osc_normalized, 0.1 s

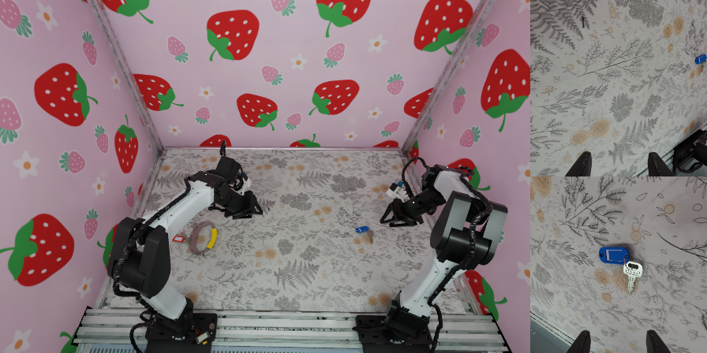R 304 -349 94, -2 50 -87, 0 -87 -50, 40. L 304 99 147, 11 -56 -82, -6 -83 56, 40. Camera -146 47 880, 64 2 -77, 2 -100 -1

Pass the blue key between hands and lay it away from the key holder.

[-0.002, -0.001, -0.003, 0.000, 0.000, 0.000, 0.12, 0.000, 0.000, 0.000, 0.000, 0.000, 0.000, 0.12]
